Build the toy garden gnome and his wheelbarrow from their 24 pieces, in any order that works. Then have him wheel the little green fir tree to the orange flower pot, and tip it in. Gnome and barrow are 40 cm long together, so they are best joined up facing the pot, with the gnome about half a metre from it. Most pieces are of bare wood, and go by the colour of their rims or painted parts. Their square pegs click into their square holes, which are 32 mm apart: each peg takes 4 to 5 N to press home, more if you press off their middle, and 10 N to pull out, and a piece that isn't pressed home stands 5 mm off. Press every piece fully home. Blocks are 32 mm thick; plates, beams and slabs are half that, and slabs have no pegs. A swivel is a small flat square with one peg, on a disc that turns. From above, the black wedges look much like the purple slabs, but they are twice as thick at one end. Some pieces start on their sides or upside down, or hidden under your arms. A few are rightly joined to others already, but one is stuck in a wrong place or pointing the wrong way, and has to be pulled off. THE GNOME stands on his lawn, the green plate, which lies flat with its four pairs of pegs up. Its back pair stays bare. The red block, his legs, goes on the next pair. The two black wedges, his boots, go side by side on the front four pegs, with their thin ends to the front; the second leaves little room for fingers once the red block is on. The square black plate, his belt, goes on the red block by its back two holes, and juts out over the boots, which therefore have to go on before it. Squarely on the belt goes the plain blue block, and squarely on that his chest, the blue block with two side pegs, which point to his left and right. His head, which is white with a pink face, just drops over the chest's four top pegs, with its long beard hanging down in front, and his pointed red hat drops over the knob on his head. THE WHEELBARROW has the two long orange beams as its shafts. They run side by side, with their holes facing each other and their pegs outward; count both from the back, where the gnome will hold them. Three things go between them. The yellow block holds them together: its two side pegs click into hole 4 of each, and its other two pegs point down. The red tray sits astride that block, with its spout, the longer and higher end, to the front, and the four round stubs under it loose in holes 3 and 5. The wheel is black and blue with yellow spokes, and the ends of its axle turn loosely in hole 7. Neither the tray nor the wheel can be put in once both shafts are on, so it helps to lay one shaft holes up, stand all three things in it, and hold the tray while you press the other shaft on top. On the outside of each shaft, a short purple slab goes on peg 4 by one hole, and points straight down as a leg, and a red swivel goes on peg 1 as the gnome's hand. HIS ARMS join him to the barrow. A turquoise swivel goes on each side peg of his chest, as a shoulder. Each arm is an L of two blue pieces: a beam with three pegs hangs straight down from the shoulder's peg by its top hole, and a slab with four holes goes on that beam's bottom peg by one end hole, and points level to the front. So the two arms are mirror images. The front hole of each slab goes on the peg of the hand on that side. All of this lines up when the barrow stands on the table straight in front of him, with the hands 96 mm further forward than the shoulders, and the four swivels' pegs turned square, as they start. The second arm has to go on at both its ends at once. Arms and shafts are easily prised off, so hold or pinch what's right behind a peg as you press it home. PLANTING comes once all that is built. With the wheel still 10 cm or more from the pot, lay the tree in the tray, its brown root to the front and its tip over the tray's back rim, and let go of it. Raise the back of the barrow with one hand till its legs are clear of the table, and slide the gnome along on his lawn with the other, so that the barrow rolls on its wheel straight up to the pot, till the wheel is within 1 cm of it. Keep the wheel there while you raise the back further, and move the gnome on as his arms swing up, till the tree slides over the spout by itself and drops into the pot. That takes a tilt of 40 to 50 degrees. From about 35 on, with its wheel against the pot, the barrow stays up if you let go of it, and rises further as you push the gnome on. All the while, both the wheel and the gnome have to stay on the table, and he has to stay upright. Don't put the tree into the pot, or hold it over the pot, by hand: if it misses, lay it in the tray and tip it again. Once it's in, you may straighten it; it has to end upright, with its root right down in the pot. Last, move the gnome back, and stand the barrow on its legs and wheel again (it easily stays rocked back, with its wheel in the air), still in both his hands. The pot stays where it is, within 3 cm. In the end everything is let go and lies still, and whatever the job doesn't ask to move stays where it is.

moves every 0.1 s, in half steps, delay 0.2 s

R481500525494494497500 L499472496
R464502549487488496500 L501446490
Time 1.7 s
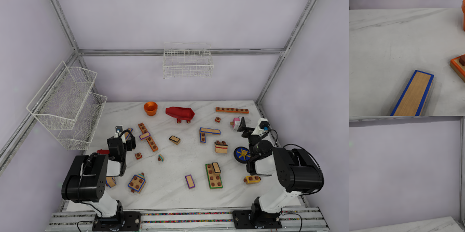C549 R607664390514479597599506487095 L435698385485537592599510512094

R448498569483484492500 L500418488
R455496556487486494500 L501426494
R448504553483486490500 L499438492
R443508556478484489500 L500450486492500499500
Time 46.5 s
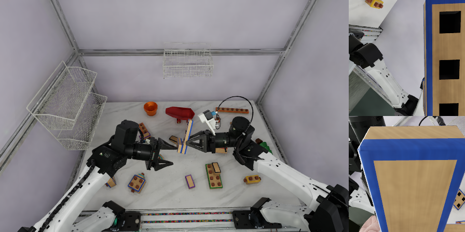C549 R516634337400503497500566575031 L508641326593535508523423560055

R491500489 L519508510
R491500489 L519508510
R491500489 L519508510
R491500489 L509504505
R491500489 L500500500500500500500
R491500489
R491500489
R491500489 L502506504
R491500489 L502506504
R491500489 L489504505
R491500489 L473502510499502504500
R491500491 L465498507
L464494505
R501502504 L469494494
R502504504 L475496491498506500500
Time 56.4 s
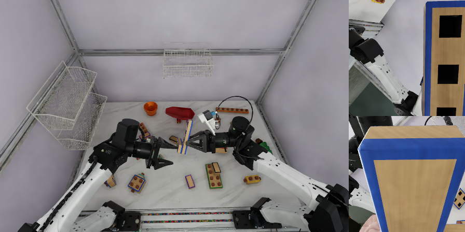C549 R516634336400503496499566575031 L508641326594534504524425561055

R496498499 L463494497
L468494486
R501498504 L474496483500506502500
R501496504 L480498484500506502500
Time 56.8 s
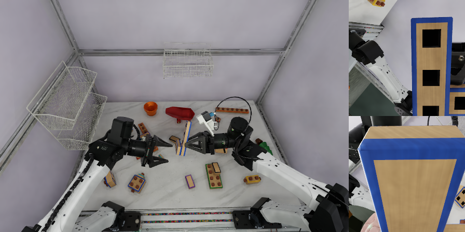C549 R515635335400503494497566575031 L502640328594534505524424561055

R500496502 L482500486498506500500
R500496502 L482500488
R500496502 L487500490
R500496502 L495498489
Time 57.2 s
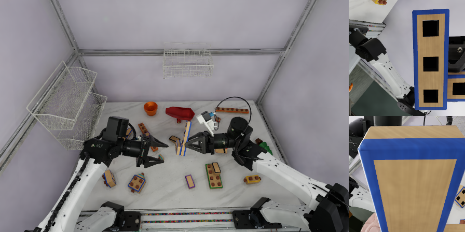C549 R515635335400503494497566575031 L499639327594534504525424560055

R501496504 L502496486500504498500
R500496502 L503496490
L503496492
L501496494
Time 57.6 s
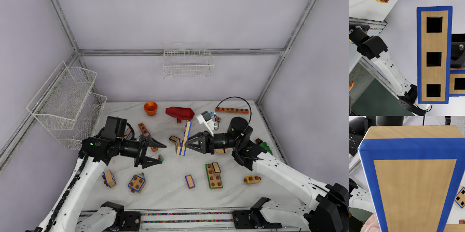C549 R515635335400503494498566575031 L498639326594534503526425561055

L501498494
L501498494
L501498494
L501498494
L501498494
L501498494
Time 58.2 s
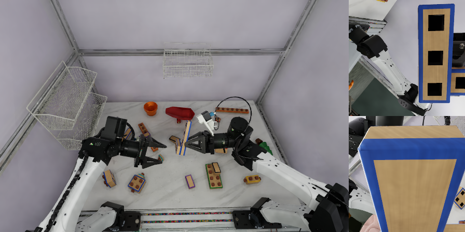C549 R515634335400503495498566576031 L498639326594534502525425561055

L501498494
L501498494
L501498494
L501498494
L501498496
L499498496
hold
hold
L501500496
L501500496
L501500496
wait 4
L520508499500502500500
L536514499
L539520503502502500500
L534520516
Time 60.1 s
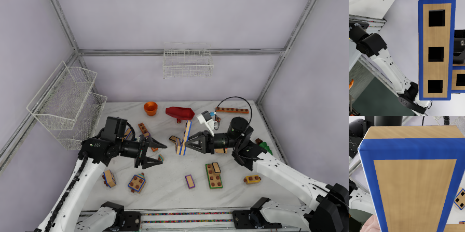C549 R515634335400502495498565576031 L499638325594533501526424560055

L529514524504492501500
L527514523504492503500
L523512521502492504500
L515512520502492504500
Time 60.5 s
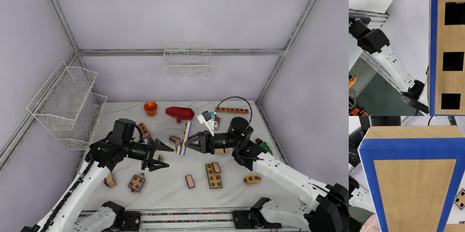C549 R515634335400502495498565576031 L505640323595532498527424559055

L515514520502492502500
L517518520502494502500
L523520519502494504500
R498502496 L524522517501496504500
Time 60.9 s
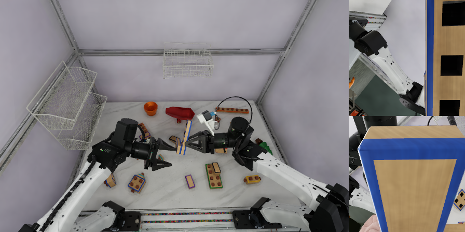C549 R515634336400502496498565576031 L507640324595532499526424559055

R495502495 L522522515
R493504493 L518522512
R491504493 L515518510
R491504493 L515518510
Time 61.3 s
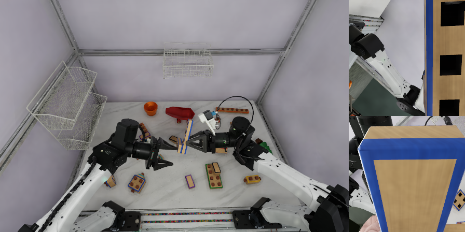C549 R516634336400502497499565576031 L508640325595532502525423559055

R491504493 L515518510
R491504493 L515518510
R491504493 L515518508
R491504493 L515518508
R491504493 L515518508
R491504493 L515518508
R491504491 L515518508
R491504493 L515518508
R491504493 L515518508
R491504491 L515518508
R491504491 L515518508
R491504491 L515518508
R491504493 L515518508
R491504491 L515518508
R491504491 L515518508
R491504491 L515518508
R491504491 L515518508
R491504493 L515518508
R491504493 L515518508
R491504491 L515518508
R491504491 L515518508
R491504491 L515518508
R491504491 L515518508
R491504491 L515518508
R491504491 L515518508
R491504491 L515518508
R491504491 L515518508
R491504491 L515518508
R491504493 L515518508
R491504491 L515518508
R491504491 L517516510
R491504491 L522514513502504504500
R491504491 L522514513
R491504493 L520514514
R489504491 L520514512
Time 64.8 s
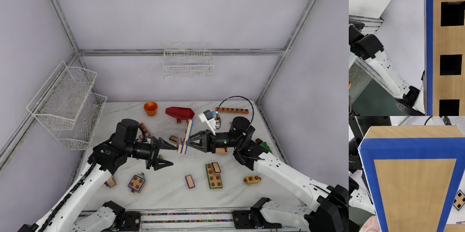C549 R516634337400502497499565576031 L508640325595532502525423559055

R489502489 L519514510
R489502489 L519514510
R489502489 L517514510
R489502489 L519514510
R489502489 L519514510
R489502489 L497504506502500502500
R489502489 L480496505500500500500
R489502489 L476494503
R491502491 L473492510498496502500
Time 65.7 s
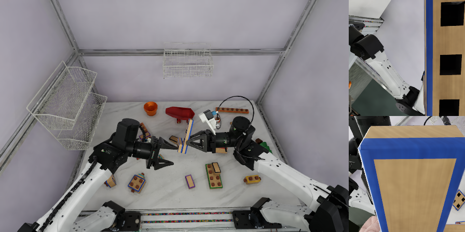C549 R516634337400503497500565576031 L508640325595532501525423559055

R498504502 L473488510500494502500
R501506508 L473486510500492500500
R501506508 L477488509500494500500
R501508508 L484492504
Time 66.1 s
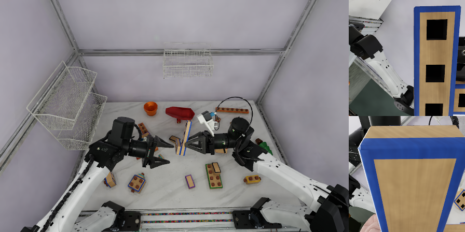C549 R515633335400502495497565576031 L504639327595532503523424561055

R501508508 L485482510502490500500
R501508508 L484478518502482500500
R501508508 L488480518502484500500
R501508508 L492484517502488502500
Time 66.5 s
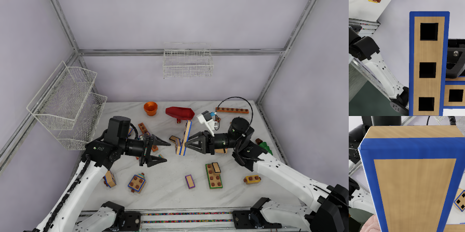C549 R515633335400502495497564577031 L501637328595532506521425562055

R501508508 L496492517502490502500
R501506506 L496496517502492504500
R502502502 L496500517502492504500
L496500517502492504500
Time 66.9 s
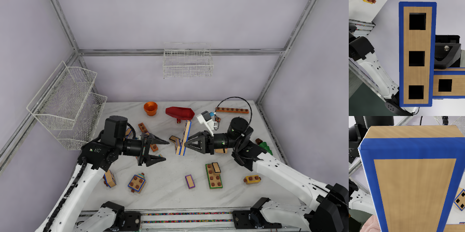C549 R514634335400502495498565576031 L501635328595531509518425563055

L496500517502492504500
L496500517502494502500
L496500515502494502500
L498500514502494502500
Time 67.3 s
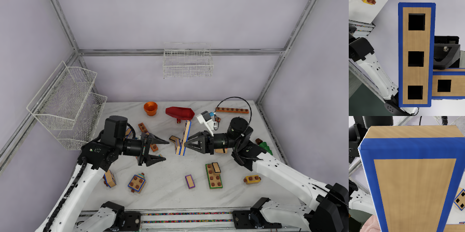C549 R514634335400502495498565576031 L501635328595531510518425564055

L498500514502494502500
L498500514504494501500
L498500514504494501500
L498500514504494503500
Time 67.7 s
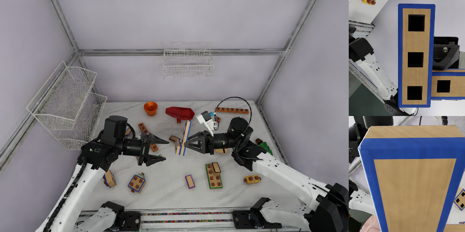C549 R514634335400502495498565576031 L500635328594531510518425564055

L498500512502494504500
L498502512502494504500
L498500512502496504500
L498500512502496502500
L498500512502496502500
L498502512502496504500
L498502512502496504500
L498502512502496502500
L498502512502496502500
L498502512502496504500
L498502512502496504500
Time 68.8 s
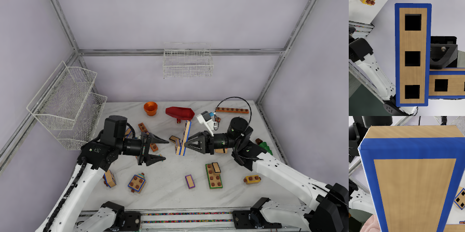C549 R515634335400503495498565576031 L500635328594531510518425564055

L498502512502496504500
L498502512502496502500
L498502512502496502500
L498502512502496502500
L498502512502496502500
L498502512502496502500
L497502510502496502500
L497502510502496502500
L499502510
L499502510
L499502508
L499502508
L499502508
L499502508
L499502508
L499502508
L499500506
L501500504
hold
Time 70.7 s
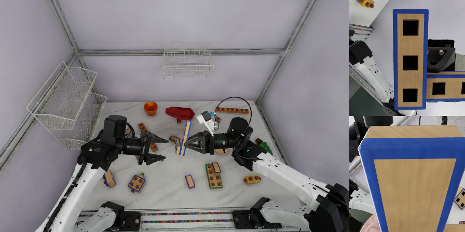C549 R515634335400502495498565576031 L500635329594532512517425563055

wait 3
L518500502502502502500
L534502502502504502500
L533502502
L531504504
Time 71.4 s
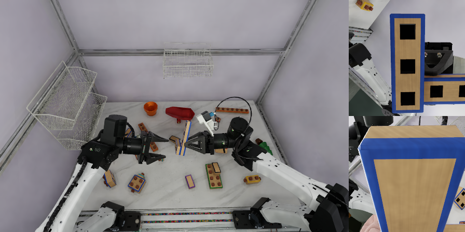C549 R515634335400502495498565576031 L501635330594532512518424563055

L525508507
L527512505
L523516507
L517514508
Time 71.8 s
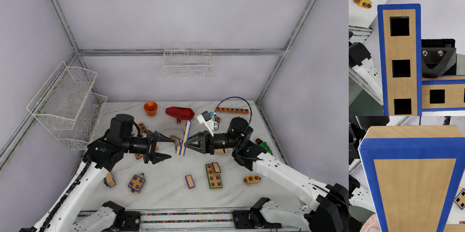C549 R515634335400502495498565576031 L506635330594532511519423561055

L515514506
L517514504
L518516502
L520518501
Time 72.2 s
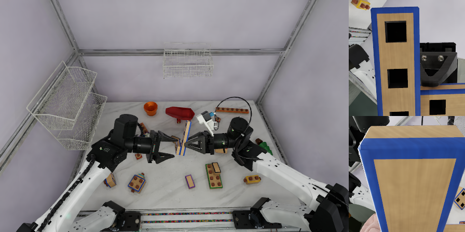C549 R515634335400502495498565576031 L509635331594532512519423561055

L514516502
L508514503
L504510501
L502512500
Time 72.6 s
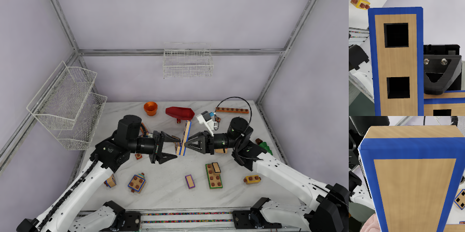C549 R515634335400502495498565576031 L511636331594532512519423561055

L502512498
L502512498
L502512498
L502512498
L502512498
L502510498
L502506498
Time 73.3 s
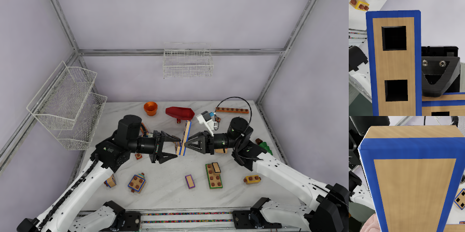C549 R515634335400502495498565576031 L511637331594532512518423561055

L502504498
hold
hold
L500498500500500500460
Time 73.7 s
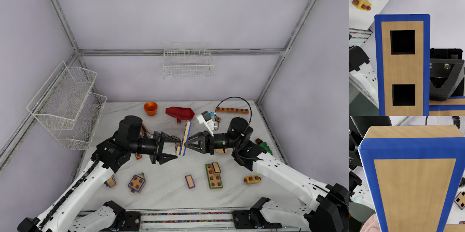C549 R515634335400502495498565576031 L511638331594533512519424562055

L500498500500500500460
L500498500500500500464
L500498500500500500470
L500498500500500500470
